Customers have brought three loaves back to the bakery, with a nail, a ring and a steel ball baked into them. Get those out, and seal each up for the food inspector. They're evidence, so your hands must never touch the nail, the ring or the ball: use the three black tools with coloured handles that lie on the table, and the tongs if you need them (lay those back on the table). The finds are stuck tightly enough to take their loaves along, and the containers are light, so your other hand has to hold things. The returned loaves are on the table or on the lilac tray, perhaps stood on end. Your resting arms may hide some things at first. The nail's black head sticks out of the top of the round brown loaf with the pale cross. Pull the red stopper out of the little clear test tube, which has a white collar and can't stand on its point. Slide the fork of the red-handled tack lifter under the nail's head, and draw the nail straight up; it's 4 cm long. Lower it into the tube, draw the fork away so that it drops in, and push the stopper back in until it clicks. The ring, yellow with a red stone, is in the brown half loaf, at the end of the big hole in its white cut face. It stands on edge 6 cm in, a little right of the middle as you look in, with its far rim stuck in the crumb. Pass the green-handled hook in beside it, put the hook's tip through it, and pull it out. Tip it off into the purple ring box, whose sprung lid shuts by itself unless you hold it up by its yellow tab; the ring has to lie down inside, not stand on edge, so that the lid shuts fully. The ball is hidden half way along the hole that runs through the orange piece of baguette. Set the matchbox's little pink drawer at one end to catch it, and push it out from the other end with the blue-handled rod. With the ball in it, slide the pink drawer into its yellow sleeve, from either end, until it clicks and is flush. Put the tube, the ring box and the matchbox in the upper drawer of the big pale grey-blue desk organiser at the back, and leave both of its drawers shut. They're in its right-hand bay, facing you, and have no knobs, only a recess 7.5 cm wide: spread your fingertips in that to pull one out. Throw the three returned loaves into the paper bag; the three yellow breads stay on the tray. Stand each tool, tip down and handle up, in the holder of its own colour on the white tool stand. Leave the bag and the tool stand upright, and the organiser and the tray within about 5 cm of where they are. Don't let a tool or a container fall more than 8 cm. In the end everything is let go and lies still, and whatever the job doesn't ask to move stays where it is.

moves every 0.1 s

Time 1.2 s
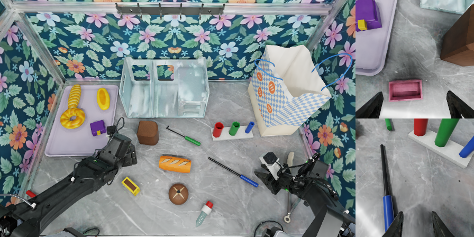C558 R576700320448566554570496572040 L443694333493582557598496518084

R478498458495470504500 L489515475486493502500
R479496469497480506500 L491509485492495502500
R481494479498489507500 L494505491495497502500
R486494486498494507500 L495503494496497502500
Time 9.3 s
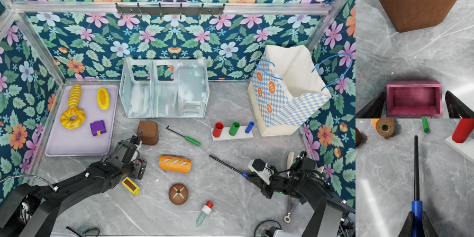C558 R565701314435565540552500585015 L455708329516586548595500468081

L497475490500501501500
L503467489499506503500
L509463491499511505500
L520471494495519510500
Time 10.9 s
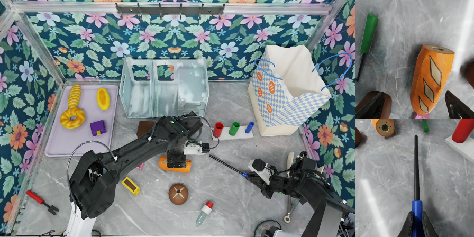C558 R565701314435565540552500585015 L500693331506599510498511401081

L497501482489518510500
L484500481491508508500
L486498486493503505500
L490498491494501503500
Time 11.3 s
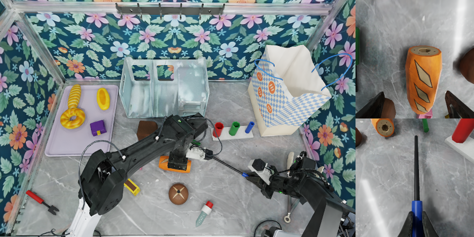C558 R565701314435565540552500585015 L500693328501600505486505401081

L491498492495500502500
L494497493496500502500
L496498496
L498497499
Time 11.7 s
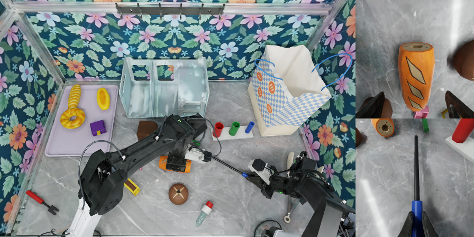C558 R565701314435565540552500585015 L498693326499600501485501401081

hold
hold
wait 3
L501510500500500499500
L500518499500501498500
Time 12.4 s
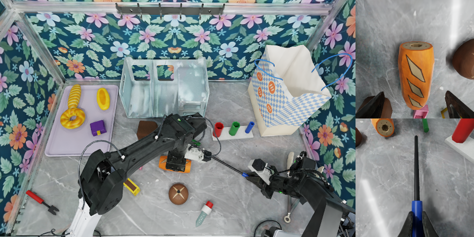C558 R565701314435565540552500585015 L498693326500600500485500401081

L499519498
L499519499
L503514502502501497500
L503514502502501498500
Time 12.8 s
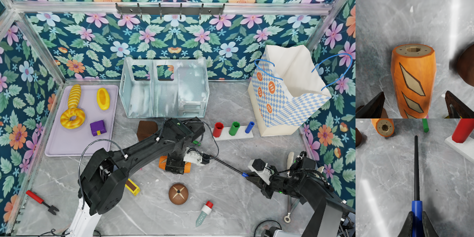C558 R565701314435565540552500585015 L497699326500600499485499401081

L502511501
L502509501
L501511500
L499514499
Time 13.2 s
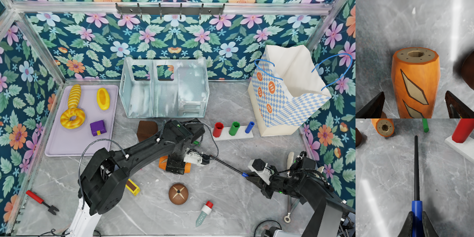C558 R565701314435565540552500585015 L498701326501600501485501401081

L499515499
L499515499
L499513499
L499511499
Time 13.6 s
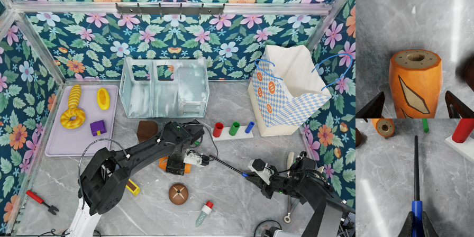C558 R565701314435565540552500585015 L498703326501600501485501401081

L499509499
L498509498
L498508498
L499506499
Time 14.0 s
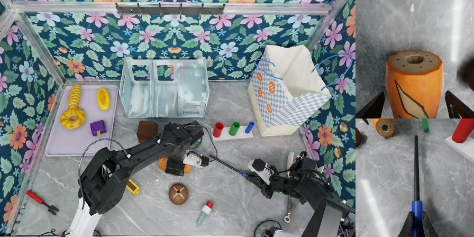C558 R565701314435565540552500585015 L498704326501600501485501401081

L500504500
hold
hold
hold
hold
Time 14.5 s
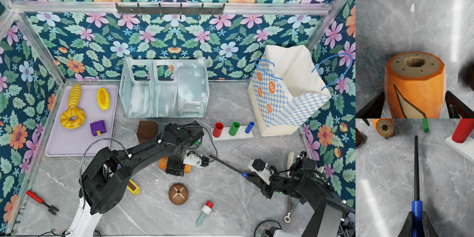C558 R565701314435565540552500585015 L498705326501600501484501401081

L499500499500500500463
L499500499500500500463
L500499499500500500480
L500499500500500500489
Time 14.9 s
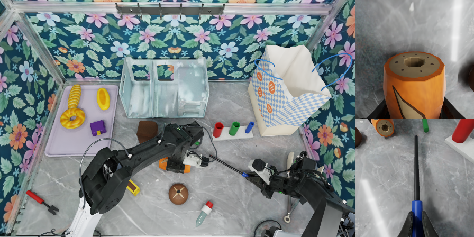C558 R565701314435565540552500585015 L498705326501600501484501401056

L500499500500500500489
L500499500500500500489
L499487499500496500490
L497476499500493500490
L495471500500482499490
L494466501500473498490
L492468502501462497490
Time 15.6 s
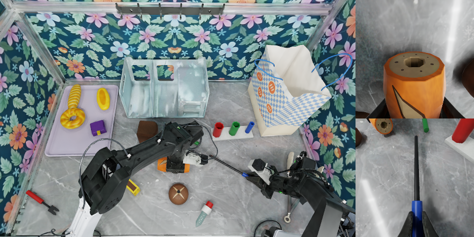C558 R565701314435565540552500585015 L496703325498600498498498400056

L490468502501455497490
L489470502502450496490
L488474500501448496490
L487477498500447497490
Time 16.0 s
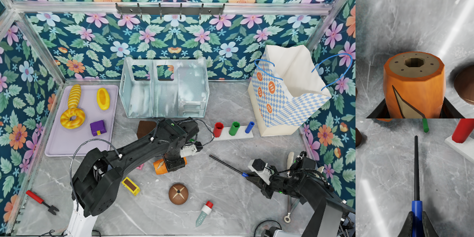C558 R565701314435565540552500585015 L492699325499600499541499409056

L487479499500446497490
L488479499500446497490
L487479498500446497490
L487479498500446496490
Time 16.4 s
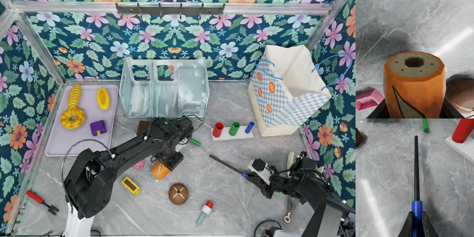C558 R565701314435565540552500585015 L488697325500600498579499439056

L487480498500446497490
L487481499500446497490
L489483500501446497490
L488485499500446497490
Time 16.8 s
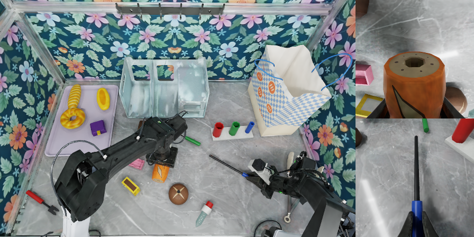C558 R565701314435565540552500585015 L483695323500600497599499484056

L488486500500446497490
R483493489500495499490 L488486501501445497490
R466486478500491499490 L488487501501445497490
R452481468499487498490 L489487500501446497490
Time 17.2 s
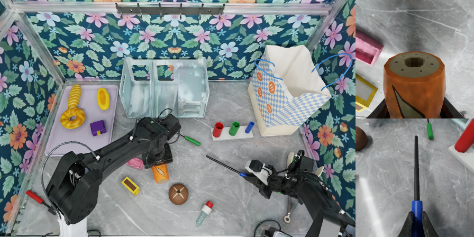C558 R560696313434564539546494588015 L479695323501600497594500533056

R447484460495487499490 L489487500500446497490
R451493463491490500490 L489487501500446497490
R456501468489494499490 L489488501500446497490
R464509480489498499490 L490490500500449497490
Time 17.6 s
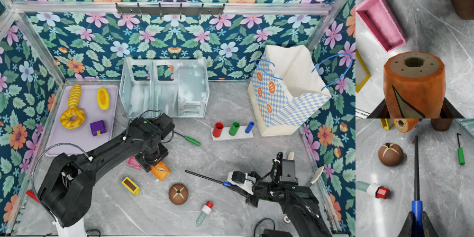C558 R542690301427564526530495595015 L475695323502600497567501574056

R470512491491502498490 L491492500501453497490
R478513505494505497490 L494497500501463498490
R481512513498507497490 L496501501501471498490
R490509516500507498490 L498507502501481497490
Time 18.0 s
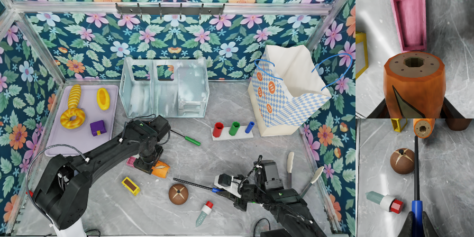C558 R534691298427566519526501596015 L473697322503600497542502591056

R497508515501507498490 L499511503502488497490
R502506513502506498490 L501505503502493497490
R502505510503504498490 L503499504502495497490
R502505508503503498490 L503494505502496498490
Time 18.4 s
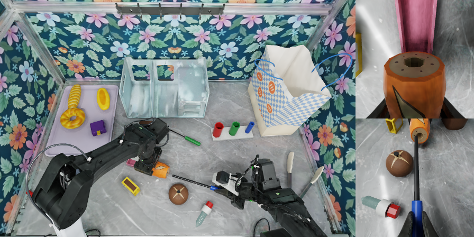C558 R532692300428566521530502595015 L472701322504600498534500594056

R502506507502503497490 L502494502501497498490
R502505505502502498490 L501494501501497499490
R501503504 L501494501501497499490
R500501502 L501494501
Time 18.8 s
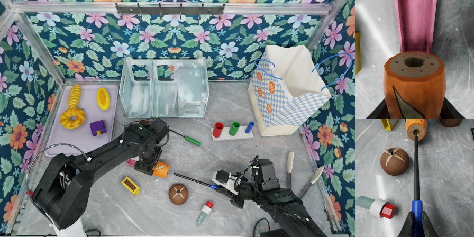C558 R533694302430567524532500595015 L472701322504600498533500594056

L501494501
L501494501
L500494501
L500495501
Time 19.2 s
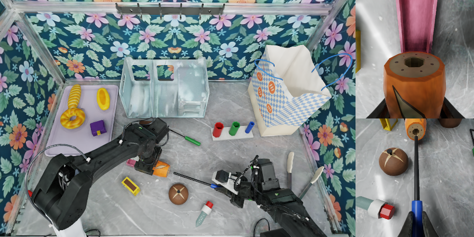C558 R533693302430567524532500595015 L473700322505600499532499595056

L500497501
hold
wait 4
R498499501500500500490
R495498503501501500490
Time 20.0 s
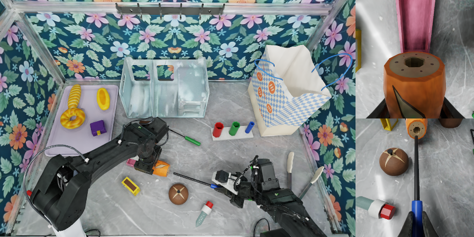C558 R533693302429567524532500595015 L473699323505600500531499595056

R496498503
R496498505
R496499505
R497499505
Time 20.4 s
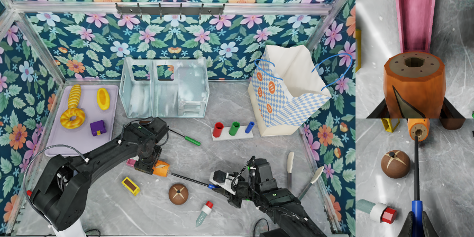C558 R531693301429567523531500595015 L473699323505600500531499595056

R499500505
R501500505
R501500504
R501500503
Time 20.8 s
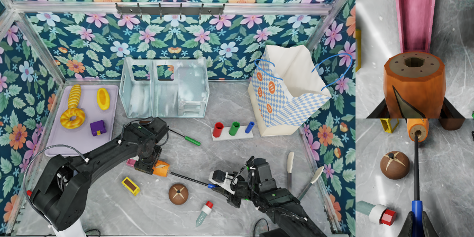C558 R530693302429567524532500595015 L473699323505600500531499595056

R501500503
R501500503
R500500502
hold
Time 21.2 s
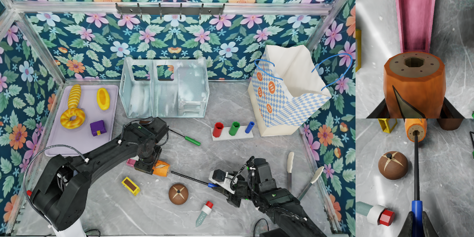C558 R531693303430567525533499594015 L473699323505600500531499595056

hold
hold
hold
R498499502501499501490
R497499503
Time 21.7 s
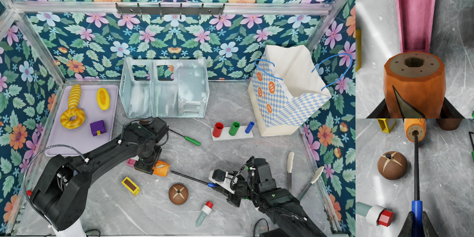C558 R530693303430566526533498594015 L473699323505600500531499595056

R495499503
R494499503
R494498503
R495498504
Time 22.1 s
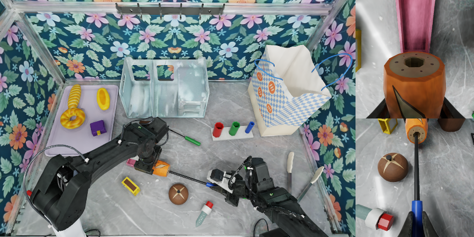C558 R529694303429566525532499595015 L473699323505600500531499595056

R495497505
R494497506501502500490
R493497507
R492496509502502501490
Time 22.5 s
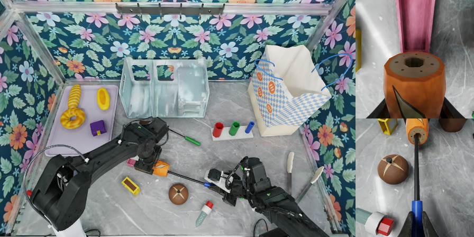C558 R527694303429566525532499595015 L473699323505600500531499595056

R493496510502502501490
R492495510503502501490
R491494509503501501490
R491494509503501501490
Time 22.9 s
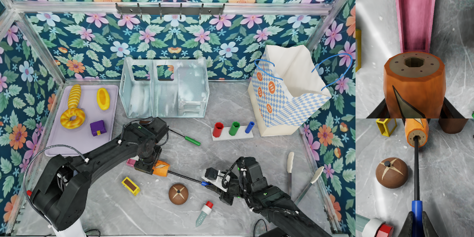C558 R525694304429566525533499595015 L473699323505600500531499595056

R492494509
R491494509
R491493509
R490493510
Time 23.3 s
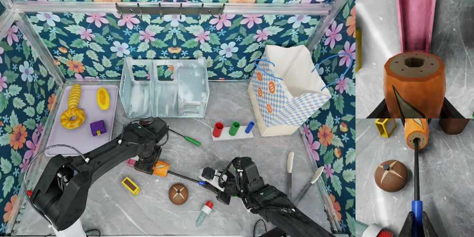C558 R522695305430566525533499594015 L472699322505600499531499595056

R490493510
R490492510
R490492510
R490492510
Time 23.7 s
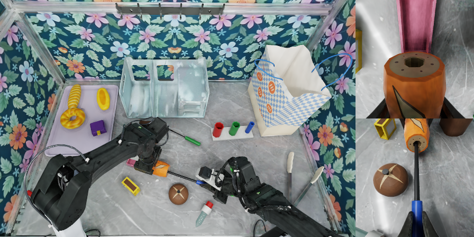C558 R520695306430566525533499594015 L472699322504600499532499595056

R491492510
R490492510
R490492510
R490492510
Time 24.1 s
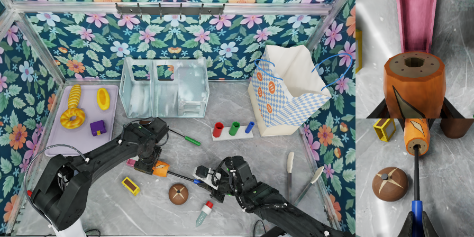C558 R517695306430566525533499594015 L472699322504600499532500595056

R490492510
R489492510
R490492510
R490492510
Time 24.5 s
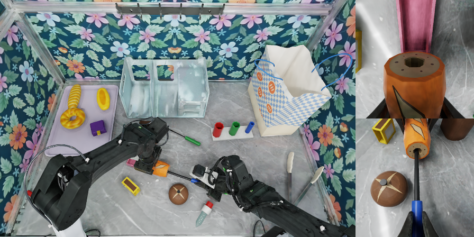C558 R515695307430566526533499594015 L472699322505600499532499595056

R489493510
R489493510502500501490
R489493510
R489492509 L502499499
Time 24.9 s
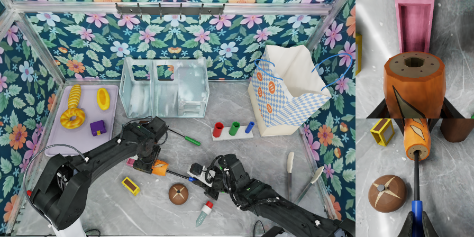C558 R513696308430566526533499594015 L471699323503600500531499595056

R489493508 L503499498
R488493508 L504499497
R487493509 L504499497
R488493508 L504499498
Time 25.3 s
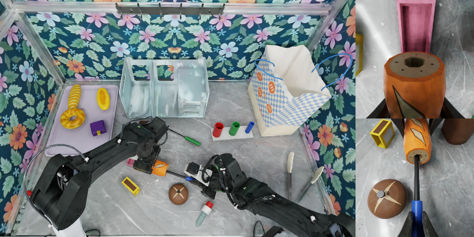C558 R510696309430566525533499594015 L472699323504600499531499595056

R488493509 L502499499
R489493509
R489493509 L498499502
R489493509 L498499502
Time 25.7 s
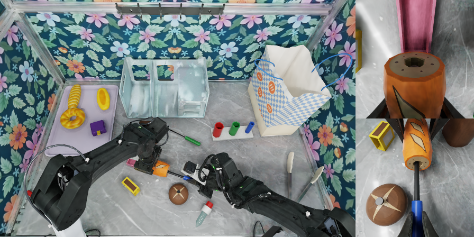C558 R508696310430567525533499594015 L472699322505600499532499595056

R488493508 L498499502
R489493508 L498499502
R488494508501500501490
R488494508
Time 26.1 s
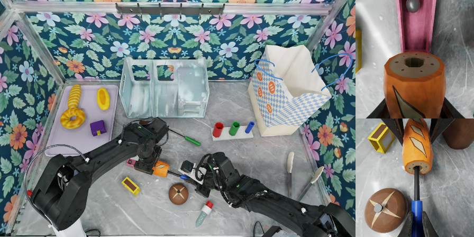C558 R506696310430567525533499594015 L473699322505600499532499595056

R488494507
R488494507
R488494507
R488494507
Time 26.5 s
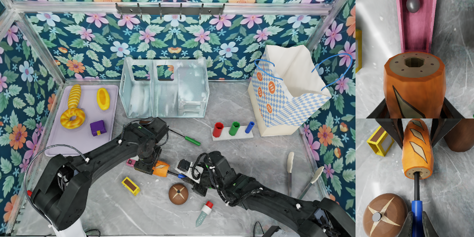C558 R503696311430567525533499594015 L472699322505600499532500595056

R491494506
R494494505
R495494505
R495494505
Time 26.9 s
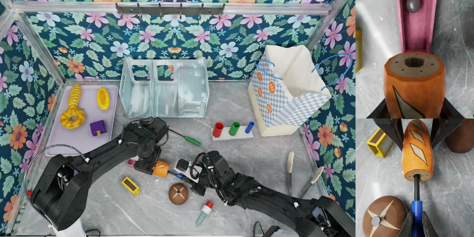C558 R502696312430567525533499594015 L473699322505600499532499595056

R496495504
R497495503
R499497502
R499497502
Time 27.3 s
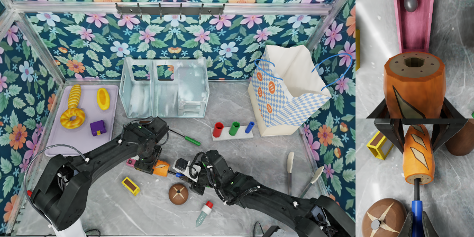C558 R501695312429566525533499595015 L473699323505600500532499595056

R500498502
R500498502
R500498502
R500498502
R500498501
L499501499
L499501499
L499501499
hold
L499501499
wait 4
L499501498
hold
hold
R513499496
R526498492
R537499486
R541500482
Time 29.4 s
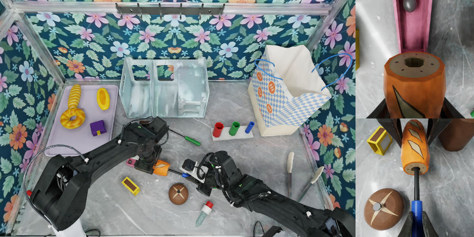C558 R509693311430566527534497594015 L473699323505600500531498595056

R540502481499497500490 L499501498
R540503480498497500490 L498501498
R540504480497497500490 L498502498
R539505479497497499490 L497502497
